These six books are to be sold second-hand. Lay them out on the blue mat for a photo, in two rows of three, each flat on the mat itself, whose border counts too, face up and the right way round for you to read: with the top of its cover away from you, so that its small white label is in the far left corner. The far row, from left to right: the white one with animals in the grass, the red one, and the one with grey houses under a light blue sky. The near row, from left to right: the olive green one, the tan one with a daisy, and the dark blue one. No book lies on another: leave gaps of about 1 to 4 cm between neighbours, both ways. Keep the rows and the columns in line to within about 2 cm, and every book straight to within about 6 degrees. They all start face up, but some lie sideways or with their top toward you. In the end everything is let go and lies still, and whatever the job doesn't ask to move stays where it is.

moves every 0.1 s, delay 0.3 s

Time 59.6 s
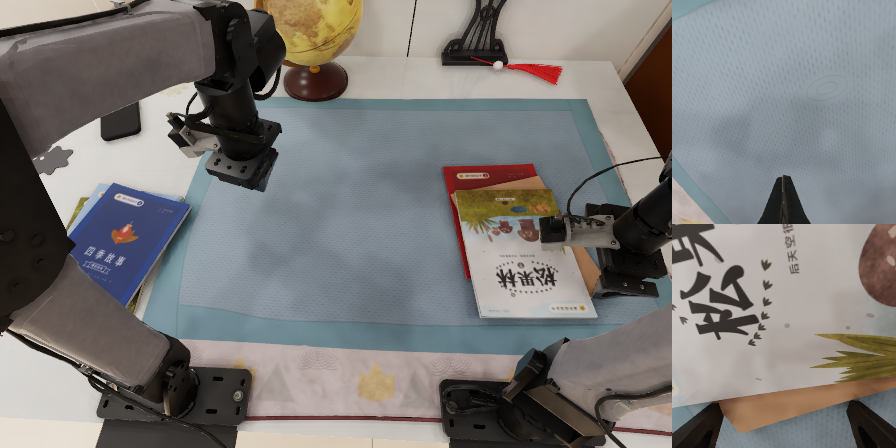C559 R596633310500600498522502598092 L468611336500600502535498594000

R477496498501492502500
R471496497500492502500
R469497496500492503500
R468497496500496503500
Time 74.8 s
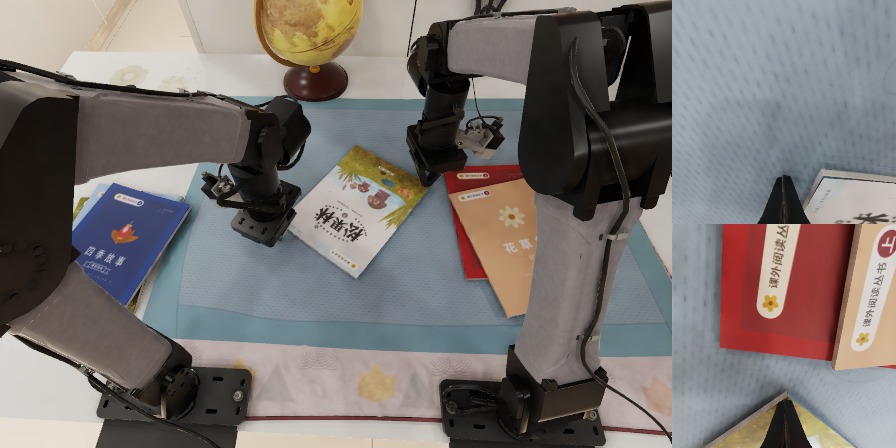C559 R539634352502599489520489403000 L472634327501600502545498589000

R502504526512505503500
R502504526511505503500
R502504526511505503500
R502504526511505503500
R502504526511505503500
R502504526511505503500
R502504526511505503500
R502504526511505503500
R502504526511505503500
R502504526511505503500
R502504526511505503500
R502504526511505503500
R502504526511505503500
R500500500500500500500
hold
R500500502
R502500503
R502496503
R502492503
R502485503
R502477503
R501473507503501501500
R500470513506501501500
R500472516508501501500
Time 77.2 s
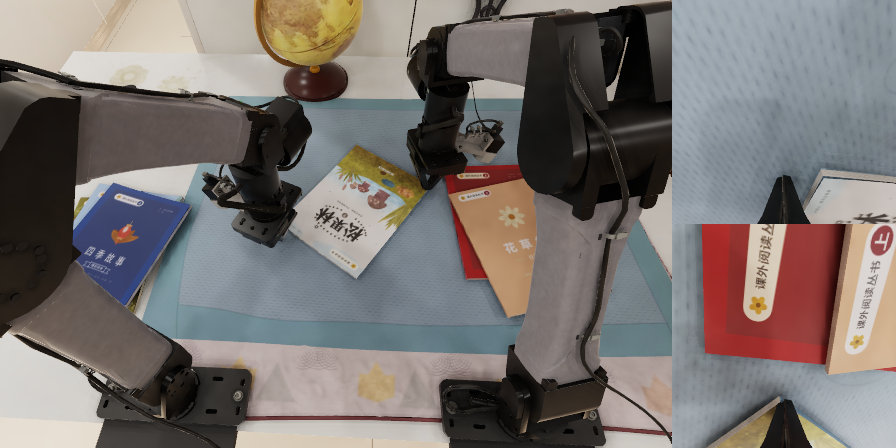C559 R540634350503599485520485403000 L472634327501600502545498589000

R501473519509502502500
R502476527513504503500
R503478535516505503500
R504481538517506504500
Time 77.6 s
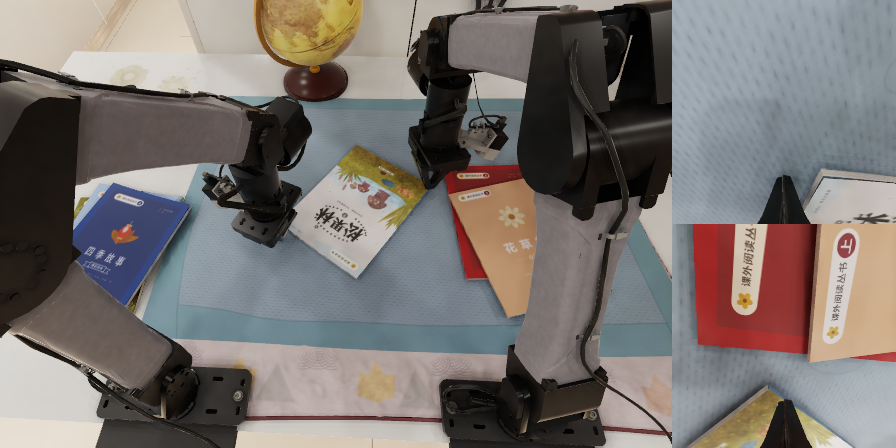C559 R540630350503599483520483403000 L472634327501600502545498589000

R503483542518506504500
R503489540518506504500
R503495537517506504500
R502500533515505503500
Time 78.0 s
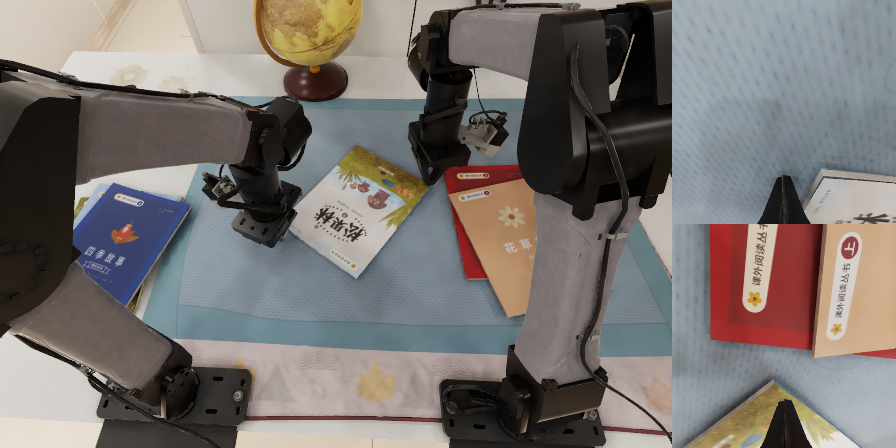C559 R539629351503599486520486403000 L472634327501600501545498589000

R502504528513505503500
R503506526512505503500
R503507526511504503500
R503505527512504503500
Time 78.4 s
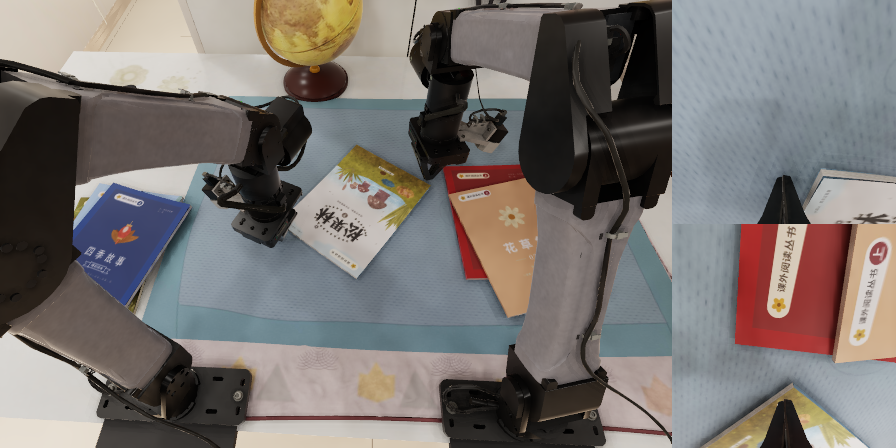C559 R540631354502600490519490402000 L472634327501600501545498589000

R503504527512504503500
R503503526512504503500
R503504526512504503500
R503504525511504503500
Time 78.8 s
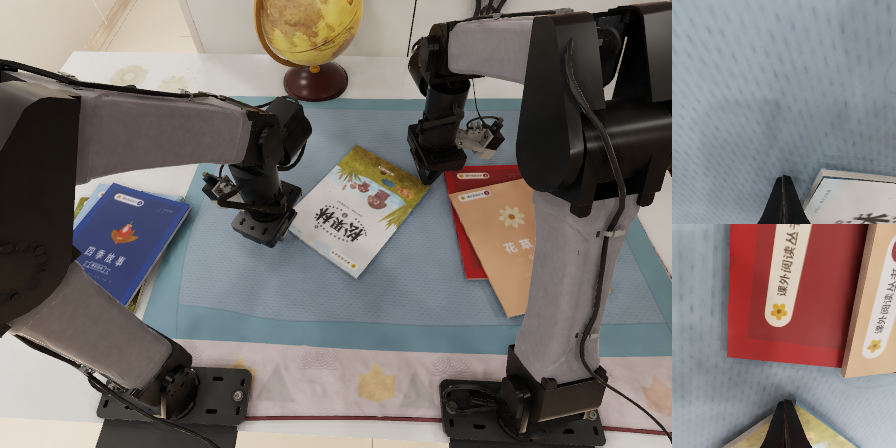C559 R540634354502599490518490402000 L472634327501600501545498589000

R503504525511504503500
R503504525511504503500
R503504525511504503500
R503504525511504503500
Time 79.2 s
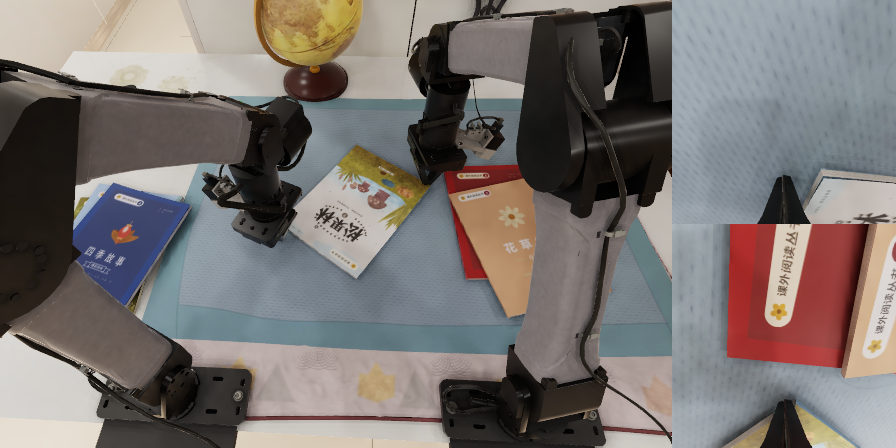C559 R540634354502600490518490402000 L472634327501600501545498589000

R503504525511504503500
R503504525511504503500
R503504525511504503500
R503504525511504503500
R503504525511504503500
R503504525511504503500
R503504525511504503500
R503504525511504503500
R500500500500500500500
hold
R500500502
R502500502
R502498502
R502495503
R502492503
R502490503
R503489506502501501500
R502489513506502501500
R502489521509503502500
R502490527512503502500
R503491531513504503500
R502493534515504503500
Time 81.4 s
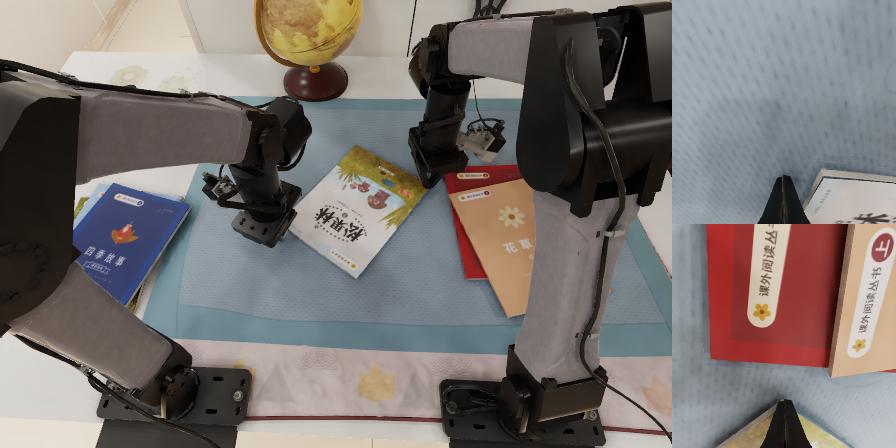C559 R540634352502599487518487403000 L472634327501600501545498589000

R501494535515504503500
R501495535515504503500
R501496535515504503500
R501497535515504503500
R501497535515504503500
R501497535515504503500
R501497534515504503500
R501497534515504503500
R501497533515504503500
R501497533515503502500
R501496533515503502500
R501497532514502502500
R501497532514502502500
R501497532514502502500
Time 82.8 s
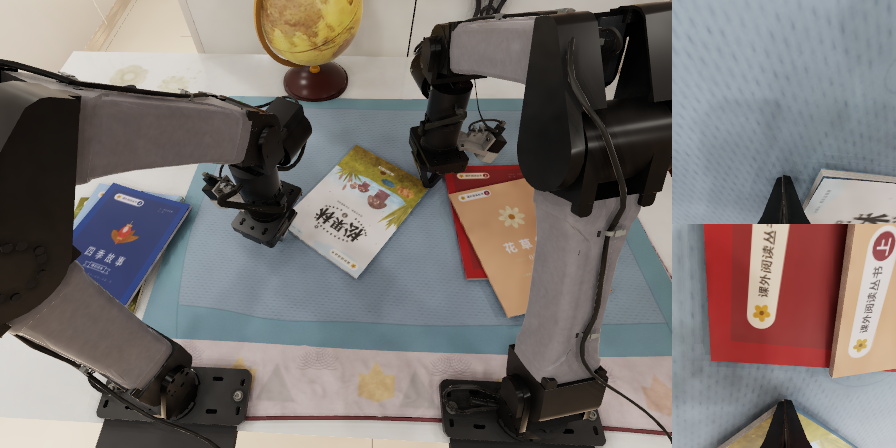C559 R540634352501599487517487402000 L472634327501600501545498589000

R501497532515502501500
R501497532515502501500
R501497532514502501500
R501497532514502501500
R501497532514502501500
R500500500500500500500
hold
R500500502
R500500502
R500495502
R500491502
R500485502
R500479502
R500475503
R500473503
R500476508505500501500
R500479512509501501500
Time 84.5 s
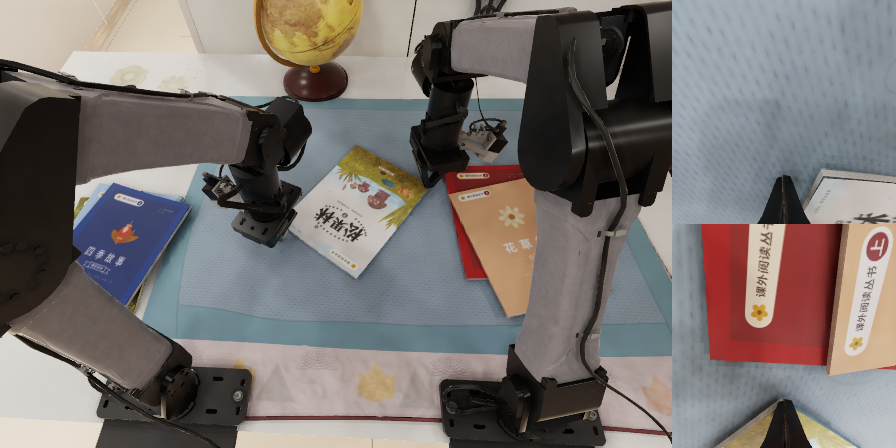C559 R540633352501599487516487402000 L472634327501600501545498589000

R499483519514501502500
R499485526519501502500
R499486528520501502500
R499482530521501502500
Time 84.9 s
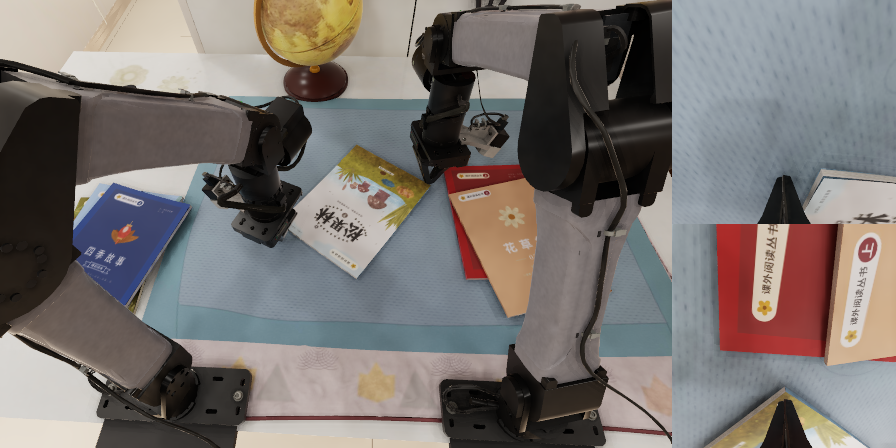C559 R540631353501599487516487402000 L472634327501600501545498589000

R500478529519501502500
R500477525516501502500
R501477521514501501500
R501477518512501501500
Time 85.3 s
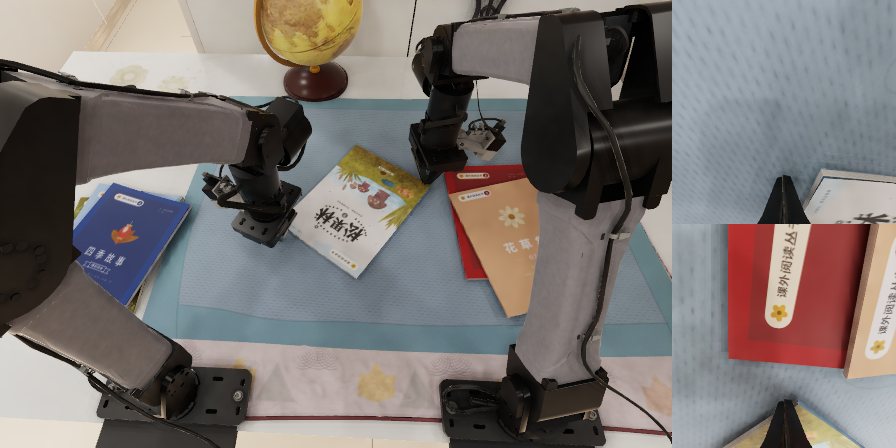C559 R539634355499600494516495402000 L472634327501600501545498589000

R502477516511501501500
R502477515511501501500
R502478514510501500500
R501484510507501500500
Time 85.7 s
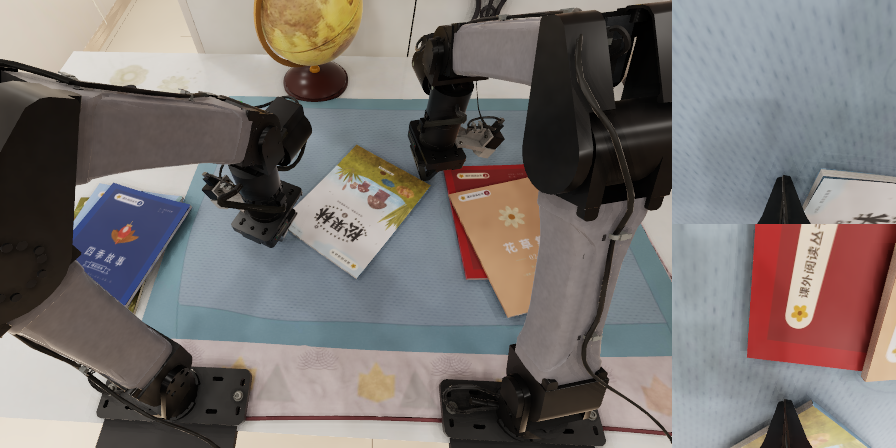C559 R539634357499600498516498401000 L472634327501600501545498589000

R501493505504500500500
R501499503
R501501502
hold
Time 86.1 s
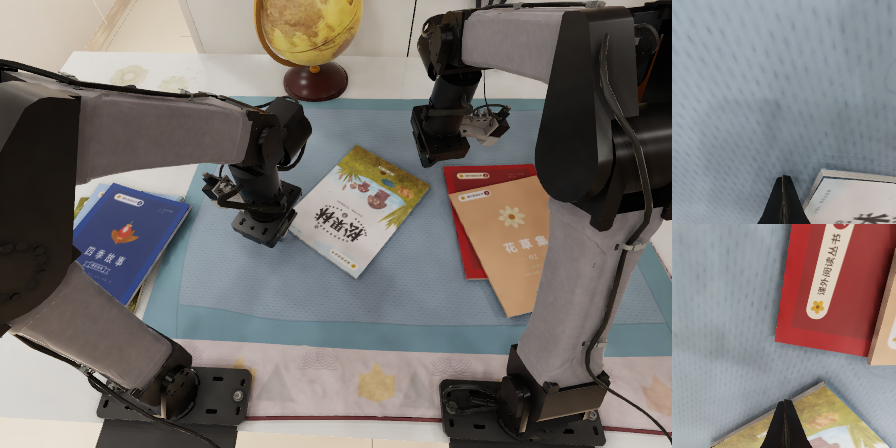C559 R539628360498600506516506401000 L472634327501600501545498589000

hold
hold
hold
R500504499498500499500
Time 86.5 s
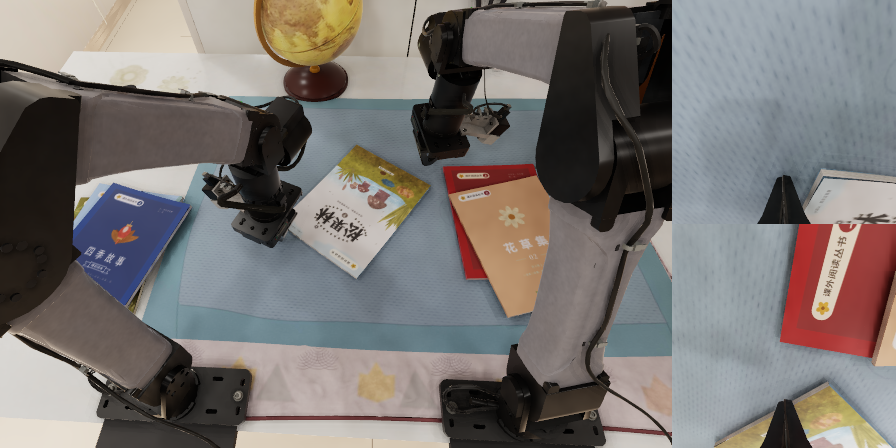C559 R540628361498600507516507401000 L472634327501600501545498589000

R501507499
R501511498496500499500
R500515498495500499500
R500519497494500499500
R500522497493500499500
R500523497493500499500
R500521498494500499500
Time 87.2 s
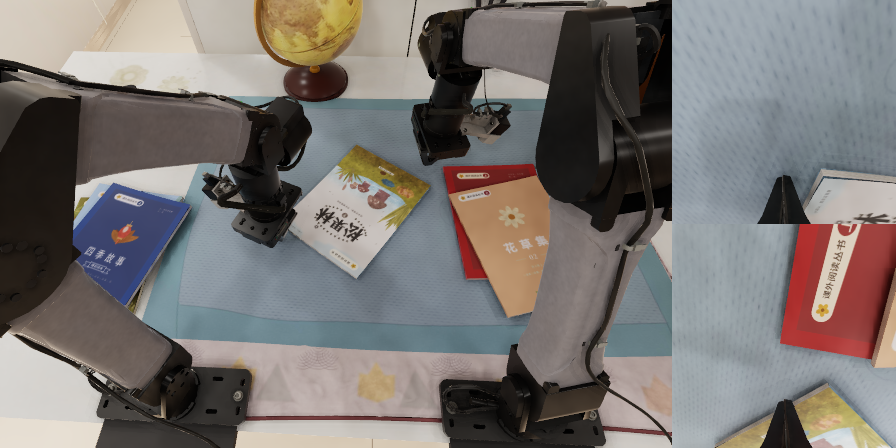C559 R540628361499600507516507401000 L472634327501600501545498589000

R500517499495500499500
R500515499495500499500
R500515500496500499500
R499514500496500499500
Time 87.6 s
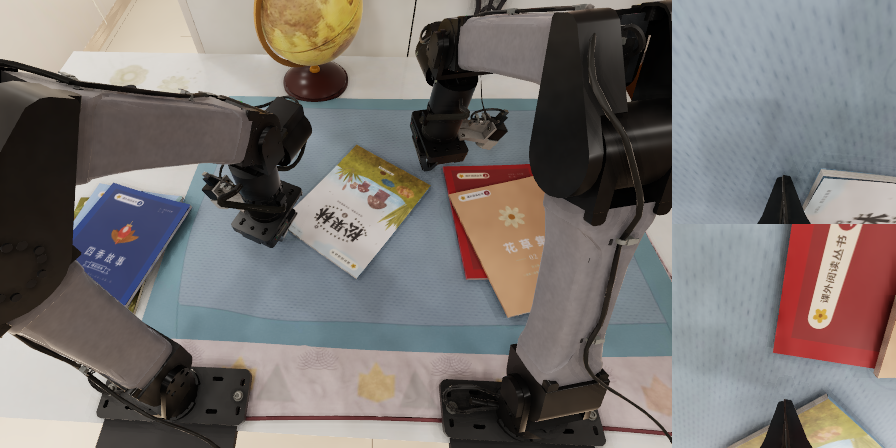C559 R540632360499600504516504401000 L472634327501600501545498589000

R499512500496500500500
R499512500496500500500
R499512500496500500500
R499511500497500500500
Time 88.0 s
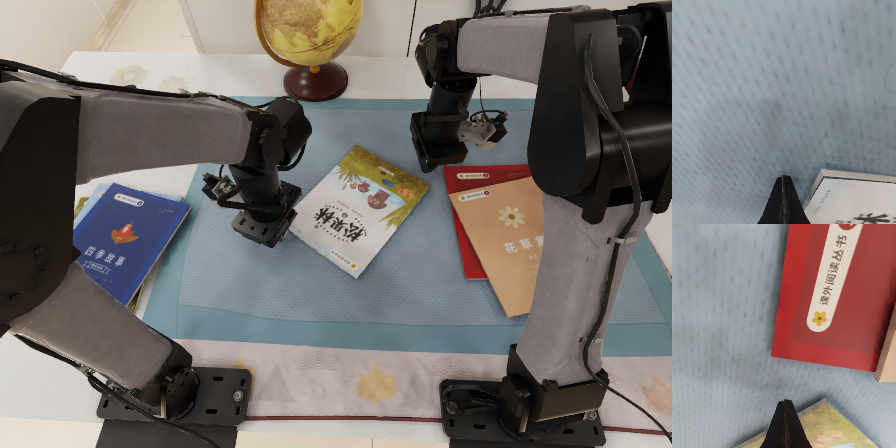C559 R540632360500600503516503401000 L472634327501600501545498589000

R499510499497500500500
R499505499
hold
hold
hold
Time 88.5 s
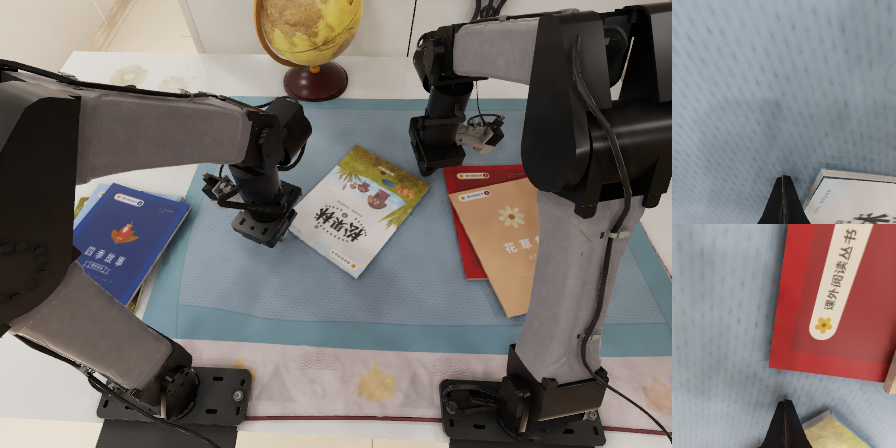C559 R540635360500600500516500401000 L472634327501600501545498589000

hold
R498500498 L501500501
R497500497 L502500502
R494500492499498500500 L504500508
R491500487498497500500 L507499513
R495500480 L504498521500498500500
R500500472498499500500 L500498529502495499500
R502501464 L497498532502493499500
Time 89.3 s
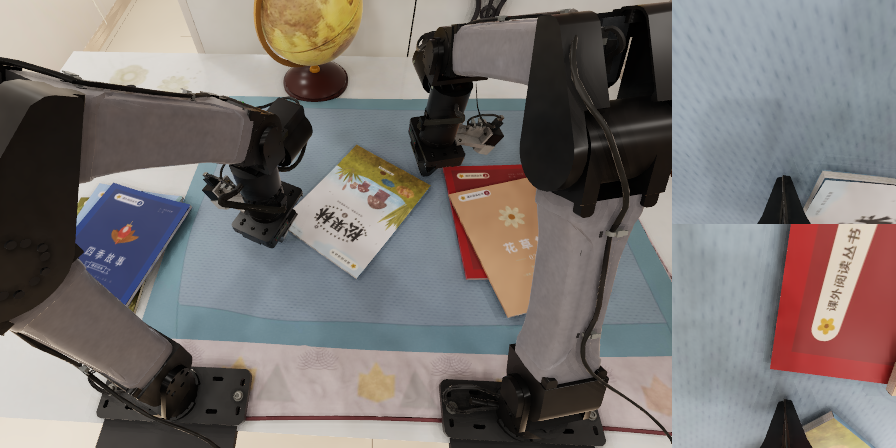C559 R540635360500600501516501401000 L472634327500600500545500589000

R503501460 L494498534503493499500
R502501461 L495498536503493499500
R501501461 L496498538503494500500
R500500460498497501500 L499498540504495500500
